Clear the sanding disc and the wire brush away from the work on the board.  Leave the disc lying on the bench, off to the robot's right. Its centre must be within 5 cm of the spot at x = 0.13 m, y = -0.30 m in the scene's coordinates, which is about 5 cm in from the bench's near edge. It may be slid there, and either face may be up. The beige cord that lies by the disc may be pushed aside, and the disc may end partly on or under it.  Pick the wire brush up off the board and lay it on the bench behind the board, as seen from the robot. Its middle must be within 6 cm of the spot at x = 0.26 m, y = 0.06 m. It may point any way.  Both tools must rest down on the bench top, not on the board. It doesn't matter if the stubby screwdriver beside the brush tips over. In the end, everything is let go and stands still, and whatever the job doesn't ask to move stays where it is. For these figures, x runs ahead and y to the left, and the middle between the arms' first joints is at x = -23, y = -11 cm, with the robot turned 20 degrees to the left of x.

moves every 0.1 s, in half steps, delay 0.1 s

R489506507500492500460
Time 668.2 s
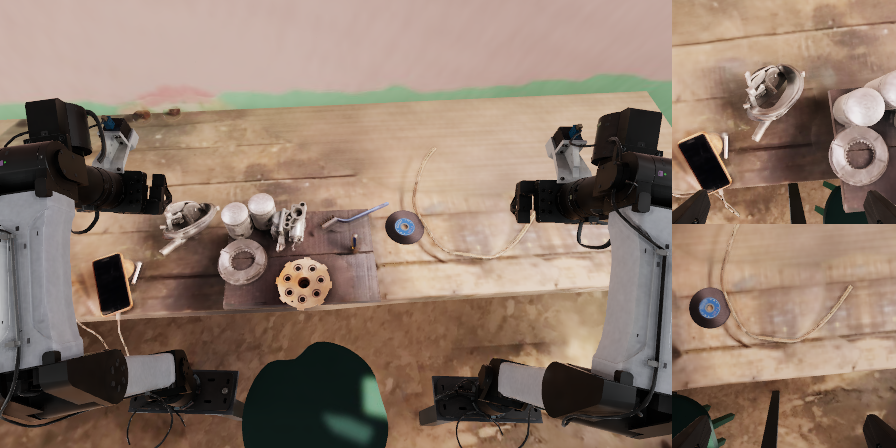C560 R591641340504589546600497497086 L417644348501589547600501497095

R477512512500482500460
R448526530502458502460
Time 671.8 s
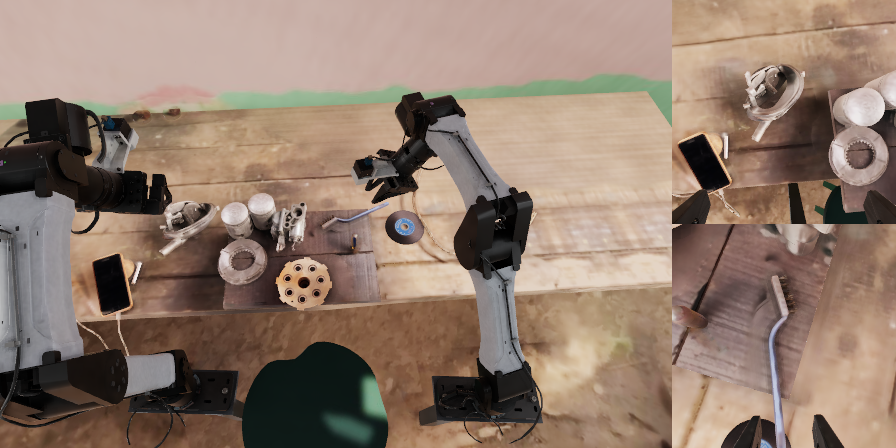C560 R518684370445581481460494591033 L417644348501589547600501497095

R473556490492488499500
R482544497490494497500
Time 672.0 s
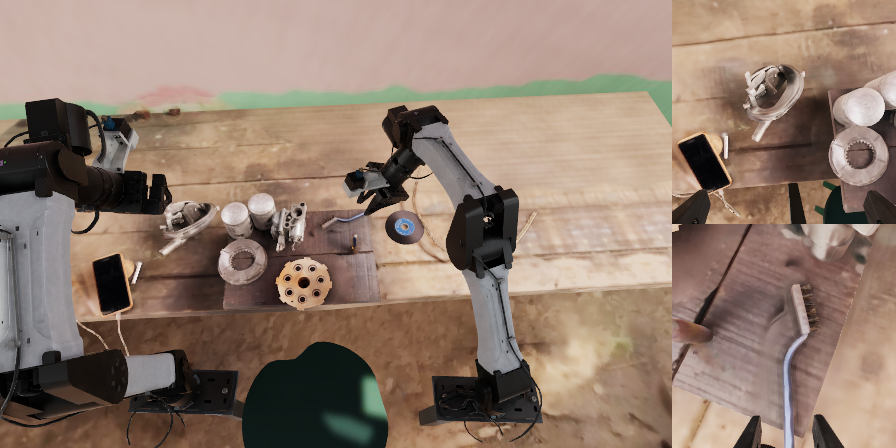C560 R515689368446581476456497590033 L417644348501589547600501497095

R490532499494498498500
R492524501
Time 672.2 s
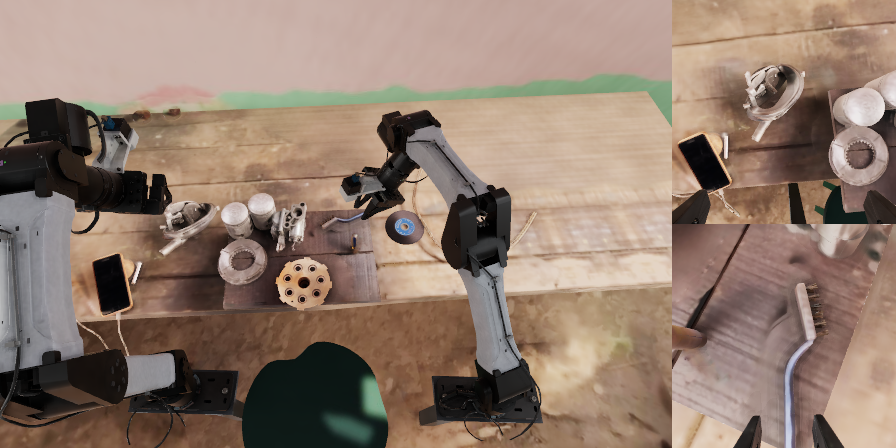C560 R514692368447581474455499589033 L417644348501589547600501497095

R496510500
R498506502
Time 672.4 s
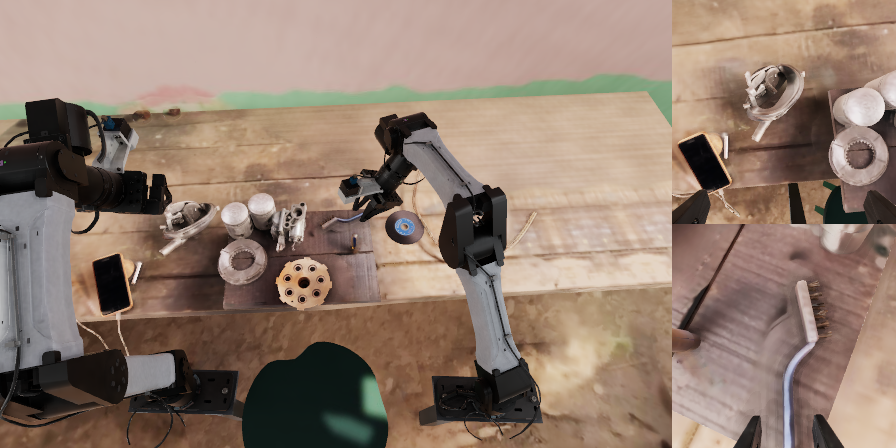C560 R514693368447581473454500589033 L417644348501589547600501497095

R498504504
R500502504
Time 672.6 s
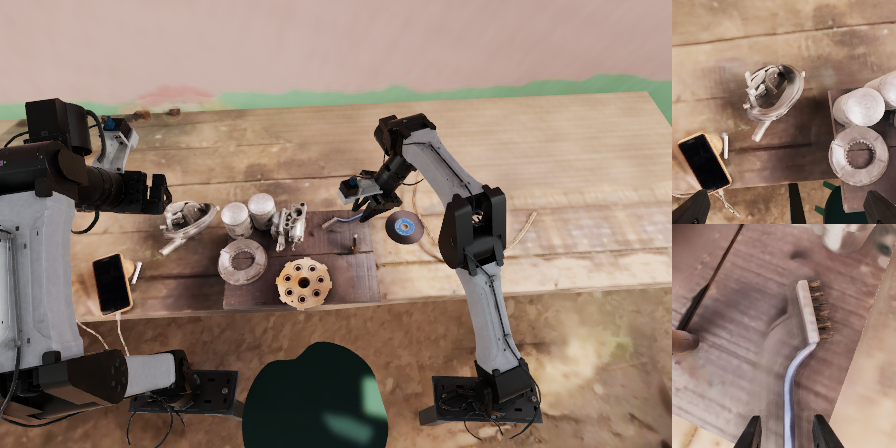C560 R514693368447581473454500589033 L417644348501589547600501497095

hold
hold
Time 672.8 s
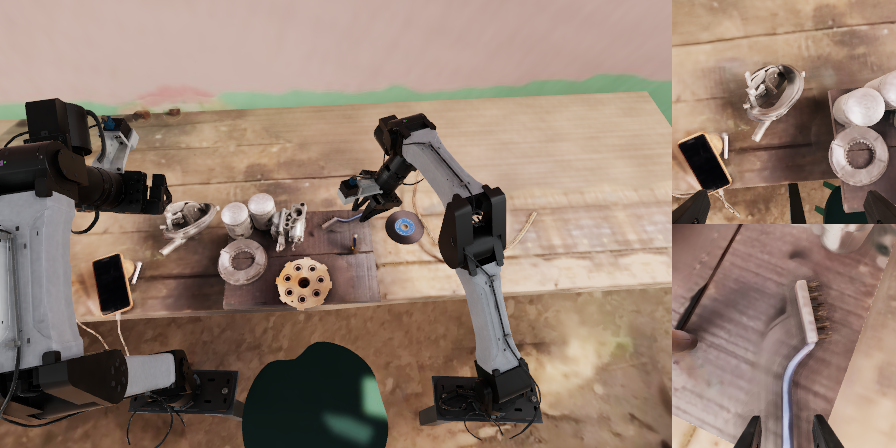C560 R514693368447581474454499589033 L417644348501589547600501497095

hold
hold
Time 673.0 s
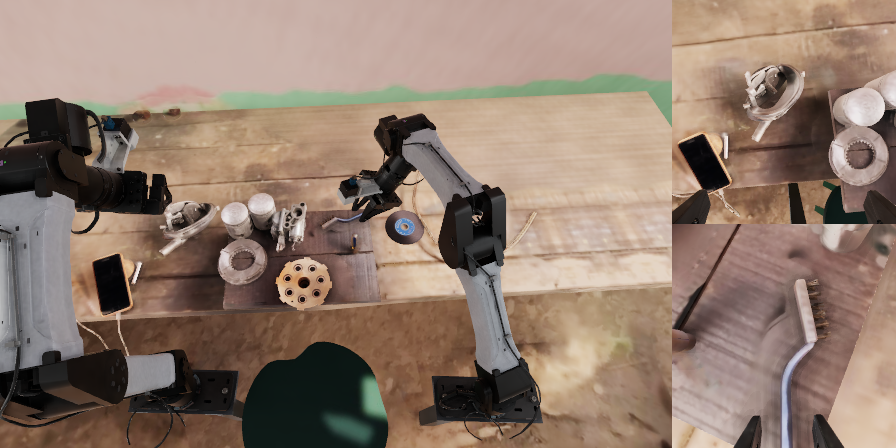C560 R514693368447581474454499589033 L417644348501589547600501497095

hold
hold
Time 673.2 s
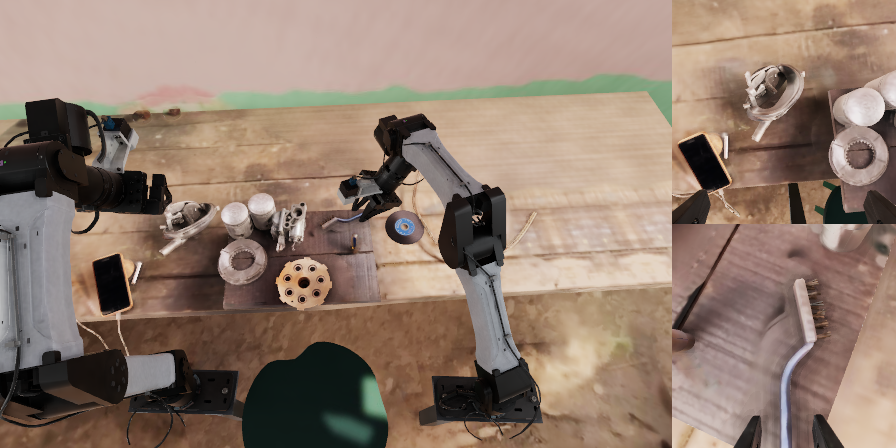C560 R513694368447581474454499589033 L417644348501589547600501497095

R500500498500500498467
R500500498500500498467
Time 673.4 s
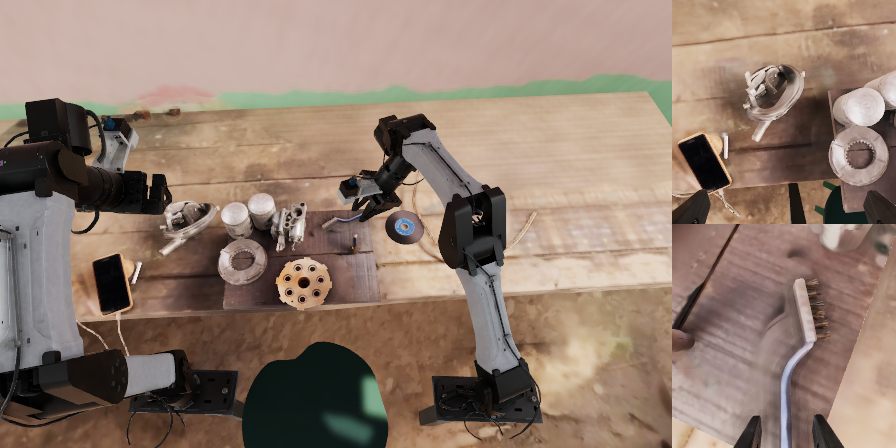C560 R513694368447581474454499589014 L417644348501589547600501497095

R500500500500500500487
R500498500500500500494
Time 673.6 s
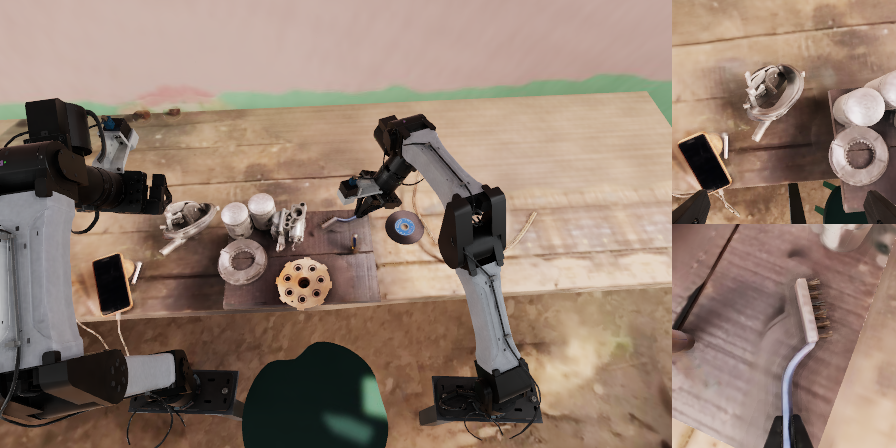C560 R513694368447581474455499589007 L417644348501589547600501497095

R500498500500500500494
R500498500500500500494
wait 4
R506484500502500500494
R510470503506500502494
R518442523510512505494
R527418544515522507494
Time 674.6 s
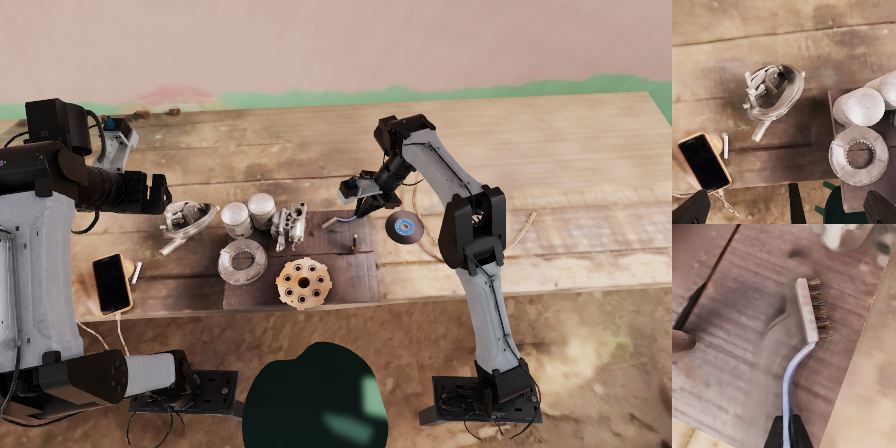C560 R513693368447581474455500589007 L417644348501589547600501497095

R522420582512548503494
R520436608502570500494
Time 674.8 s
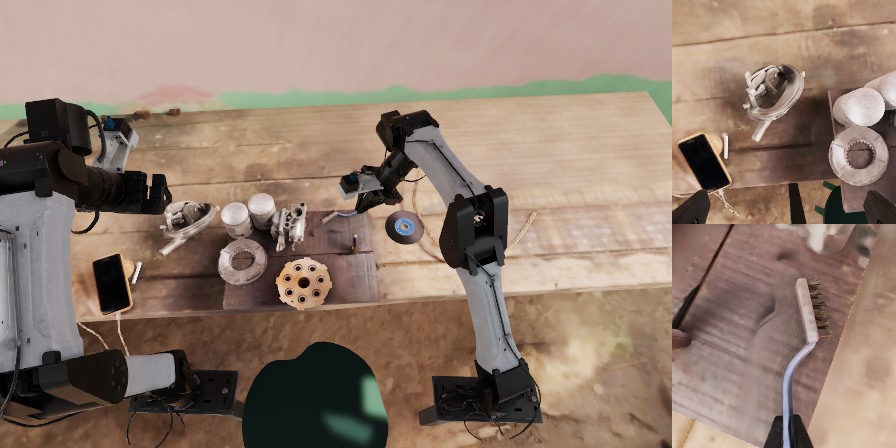C560 R515688373444581481462495592007 L417644348501589547600501497095

R511466619494584500494
R503514619482592499494
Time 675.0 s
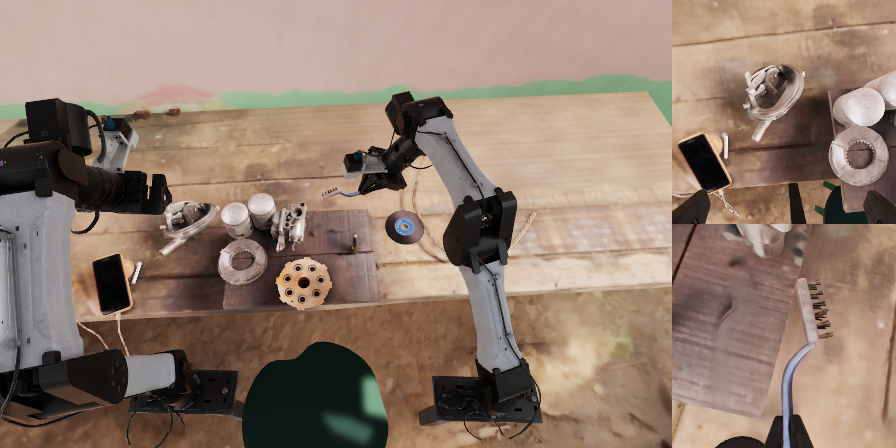C560 R515680383440580496480490598007 L417644348501589547600501497095

R493574610478596498494
R485598617488598499494
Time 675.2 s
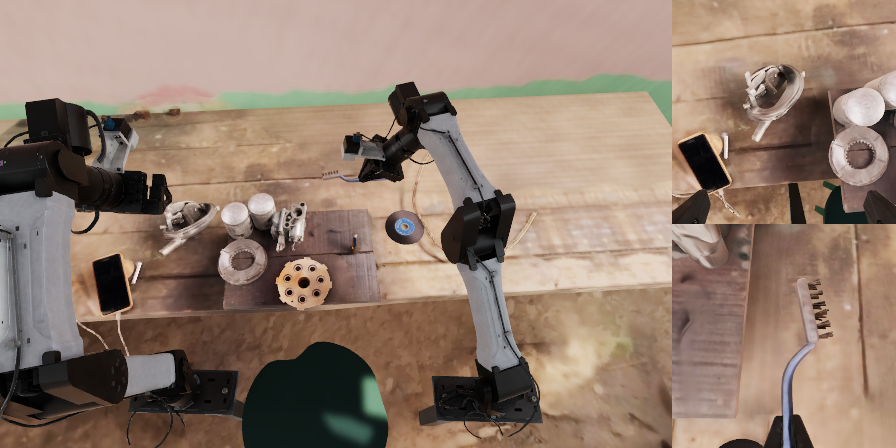C560 R515689389443582501508504600007 L417644348501589547600501497095

R478602605500578498494
R464570602518556501494
